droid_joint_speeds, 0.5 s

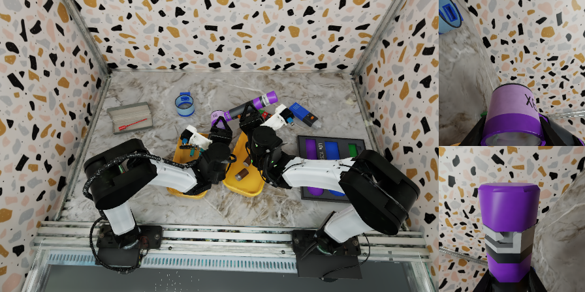R joints 48 89 36 49 41 65, 356 -72 223, 99 12 -4, 2 -46 -89, 35. L joints -59 103 40 54 -58 -81, 331 31 171, 100 -1 -8, 7 -28 96, 51. Camera -136 0 842, 50 3 -87, 3 -100 -2

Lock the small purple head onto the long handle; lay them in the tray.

[0.00, 0.00, 0.00, 0.00, -0.01, 0.00, 0.77, 0.00, -0.01, 0.00, -0.02, 0.00, 0.00, 0.60]
